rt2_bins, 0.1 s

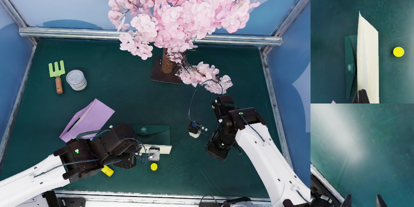R 202 -243 111, -12 6 -99, 84 -52 -13, 31. L 194 17 163, 34 -47 -82, -92 1 -38, 1. Camera 41 -32 843, 42 0 -91, 4 -100 2

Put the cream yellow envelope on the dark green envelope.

0 128 128 128 128 128 128 173 138 127 128 126 127 129 255
